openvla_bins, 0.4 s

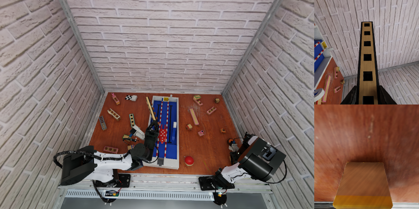R 502 387 814, -2 81 59, 100 4 -2, 31. L -16 104 701, 20 -84 50, 10 -49 -87, 31. Camera 890, 1 -63 -78

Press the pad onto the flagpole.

128 119 119 128 128 127 0 128 131 128 126 130 128 0
